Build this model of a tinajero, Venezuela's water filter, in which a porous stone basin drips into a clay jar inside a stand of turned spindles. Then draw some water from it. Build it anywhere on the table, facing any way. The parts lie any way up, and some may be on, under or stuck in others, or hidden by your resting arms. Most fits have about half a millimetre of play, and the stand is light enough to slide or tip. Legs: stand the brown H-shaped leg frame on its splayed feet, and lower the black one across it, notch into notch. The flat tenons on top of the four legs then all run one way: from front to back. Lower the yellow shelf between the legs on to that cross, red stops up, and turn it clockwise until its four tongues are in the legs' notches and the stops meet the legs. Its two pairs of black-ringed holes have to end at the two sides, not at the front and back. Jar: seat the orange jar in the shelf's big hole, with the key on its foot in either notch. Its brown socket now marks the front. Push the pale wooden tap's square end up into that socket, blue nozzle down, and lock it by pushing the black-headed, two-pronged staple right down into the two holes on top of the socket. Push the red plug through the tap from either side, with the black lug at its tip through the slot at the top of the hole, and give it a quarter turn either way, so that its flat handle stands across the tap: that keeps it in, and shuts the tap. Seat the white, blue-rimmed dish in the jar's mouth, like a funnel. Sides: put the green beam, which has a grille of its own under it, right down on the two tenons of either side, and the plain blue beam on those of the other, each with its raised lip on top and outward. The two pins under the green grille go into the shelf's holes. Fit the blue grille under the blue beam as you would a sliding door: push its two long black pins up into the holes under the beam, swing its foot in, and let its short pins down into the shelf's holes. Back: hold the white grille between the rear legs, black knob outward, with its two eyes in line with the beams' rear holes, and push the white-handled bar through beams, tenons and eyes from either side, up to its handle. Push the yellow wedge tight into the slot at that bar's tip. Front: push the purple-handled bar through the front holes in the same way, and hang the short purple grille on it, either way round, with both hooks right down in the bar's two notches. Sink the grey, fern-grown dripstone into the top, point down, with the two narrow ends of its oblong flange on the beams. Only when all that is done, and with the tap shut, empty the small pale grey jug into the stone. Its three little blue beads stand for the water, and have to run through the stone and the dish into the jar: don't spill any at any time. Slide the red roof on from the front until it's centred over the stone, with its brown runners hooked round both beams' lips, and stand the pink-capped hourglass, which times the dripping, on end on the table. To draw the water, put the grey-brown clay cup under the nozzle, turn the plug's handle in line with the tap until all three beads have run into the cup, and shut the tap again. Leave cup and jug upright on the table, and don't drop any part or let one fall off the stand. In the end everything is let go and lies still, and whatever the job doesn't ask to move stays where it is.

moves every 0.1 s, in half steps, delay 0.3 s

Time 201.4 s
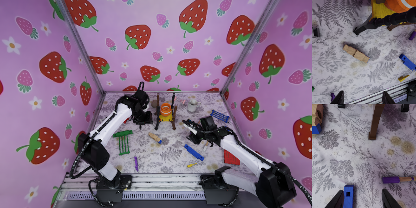C550 R555694350456581538564499576049 L490670356531595511595469496048

R499494492 L496532475487438525500
R499496494 L497540480487438525500
L501550486488438526500
L504556488490438527500
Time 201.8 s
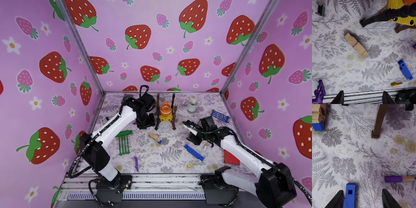C550 R555694349455582536563500578049 L493671351523597510594476522048

R500496503 L507568490493438527500
R499496504 L512576494494438528500
R499496504 L513584499498442526500
R499496504 L512592501498446526500
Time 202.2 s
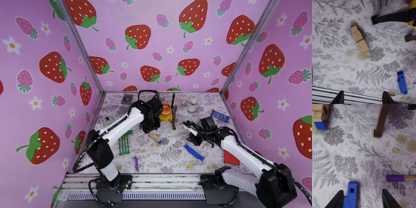C550 R555694348455582535562501578049 L498678349512599508587486548048

R499496504 L506584502499454524500
R499496504 L502576501502464521500
R499496504 L496566499501472518500
R499496504 L491556498503478517500
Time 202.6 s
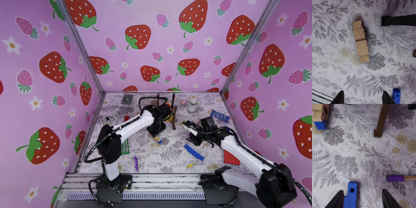C550 R555694348455582535562501578049 L504690349503600507573493567048

R499496504 L488550496501484516500
R499496504 L485544497500488517500
L483540493500492517500
L482536491500494517500
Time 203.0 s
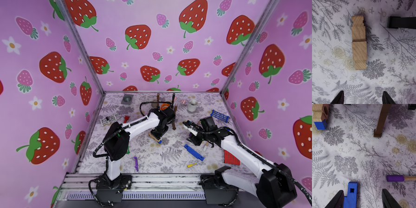C550 R555694348455582535562501578049 L507698350500600507565494576048

L480532490501496516500
L478532489500496517500
L478536489500496517500
L477534488500496517500
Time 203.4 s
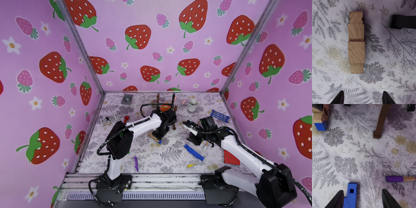C550 R555693348455582536562500578049 L509701351500600507563495578048

L474528488500498517500
L473522490500498517500
L473520490498500516500
L471520489498500516500
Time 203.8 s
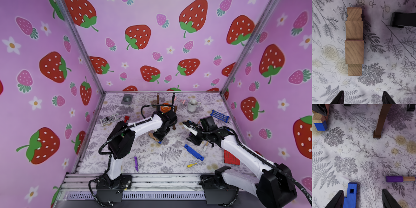C550 R555693348455582536562500578049 L510703351500600507562495579048

L471518489498500516500
L474516488498500516500
L482510491499500512500
L486504492498500509500
